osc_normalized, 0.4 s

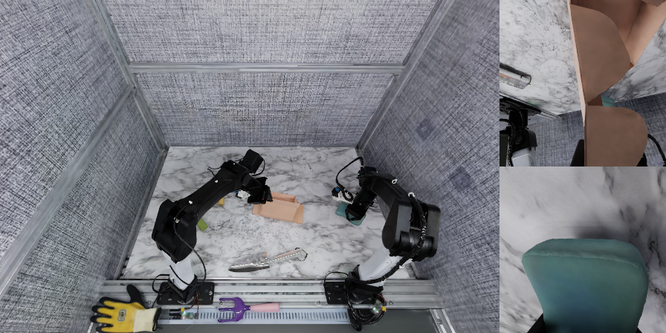R 287 -373 53, -2 0 -100, 74 -67 -2, 50. L 293 -8 172, -1 -63 -78, 96 -22 16, 2. Camera -124 72 881, 64 0 -77, 0 -100 0

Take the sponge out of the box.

[0.003, 0.002, -0.087, -0.001, -0.003, 0.000, 0.15, 0.000, 0.000, 0.000, 0.000, 0.000, 0.000, 1.00]
